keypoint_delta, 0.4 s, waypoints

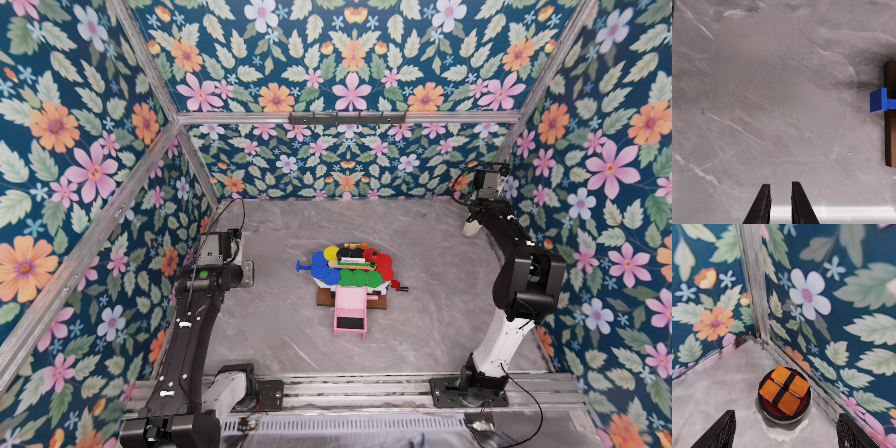R 517 657 656, 59 49 64, 73 0 -68, 62. L -258 674 383, -1 83 56, 100 0 2, 14. Camera 883, 0 77 64, 100 0 0

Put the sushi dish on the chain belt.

R514529516497496504504495498 L500498500495499502504499502
